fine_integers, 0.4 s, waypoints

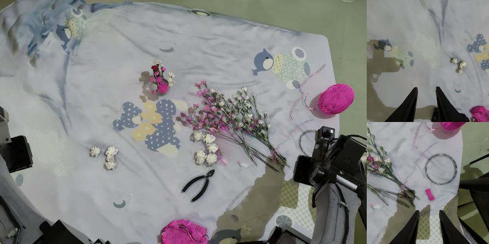R 203 -319 66, 43 -15 -89, -33 -94 0, 40. L 243 388 194, 34 8 -94, 25 -97 0, 36. Camera -27 33 886, 43 -3 -90, -8 -100 0
20329,-31875,6617,29370,-5013,7143,3976,24346,38766,19372,-30280,-3826,-5425,3640

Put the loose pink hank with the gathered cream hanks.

20377,-31856,6611,29389,-4966,7201,3914,24014,38420,20220,-30241,-3794,-5515,3678
